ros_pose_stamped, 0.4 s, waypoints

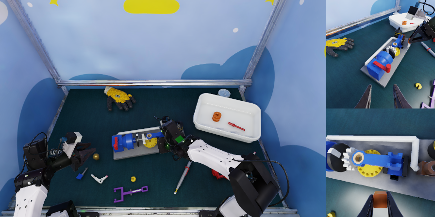R 308 -61 100, 50 36 -79, 30 -92 -23, 18. L 234 235 199, 65 -66 -37, -71 -70 0, 32. Camera -125 -58 883, 64 -1 -77, -1 -100 0
right_pose: {position: {x: 0.3085, y: -0.0607, z: 0.1001}, orientation: {x: -0.939, y: -0.115, z: -0.283, w: 0.157}}
right_gripper: {position: 0.0183}
left_pose: {position: {x: 0.2336, y: 0.2346, z: 0.1985}, orientation: {x: 0.764, y: -0.321, z: 0.517, w: 0.214}}
left_gripper: {position: 0.0324}

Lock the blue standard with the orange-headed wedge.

right_pose: {position: {x: 0.3369, y: -0.0752, z: 0.0861}, orientation: {x: -0.935, y: -0.042, z: -0.322, w: 0.143}}
right_gripper: {position: 0.0000}
left_gripper: {position: 0.0329}
